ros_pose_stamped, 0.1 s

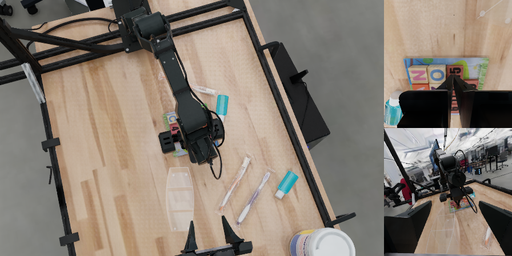R 26 -216 185, 11 99 -1, 95 -11 -28, 80. L 58 41 25, -1 3 -100, -100 2 1, 0. Camera -28 -254 1156, 9 28 -96, 96 -29 0
right_pose: {position: {x: 0.0257, y: -0.2165, z: 0.1852}, orientation: {x: -0.593, y: -0.395, z: -0.454, w: 0.536}}
right_gripper: {position: 0.0797}
left_pose: {position: {x: 0.0575, y: 0.0406, z: 0.0251}, orientation: {x: -0.698, y: 0.716, z: 0.016, w: 0.008}}
left_gripper: {position: 0.0000}

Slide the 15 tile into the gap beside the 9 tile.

left_pose: {position: {x: 0.0575, y: 0.0418, z: 0.0197}, orientation: {x: -0.699, y: 0.715, z: 0.016, w: 0.008}}
